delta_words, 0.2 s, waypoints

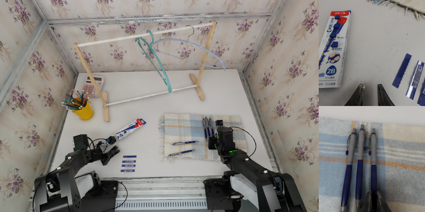R 271 896 379, -1 73 69, 100 0 2, 9. L -239 891 311, 65 63 43, 56 -1 -83, 21. Camera 923, -2 84 54, 100 2 0

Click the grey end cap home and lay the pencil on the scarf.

R left 1 down 3 near 3 tipnear 1 open 14 L right 0 open 1
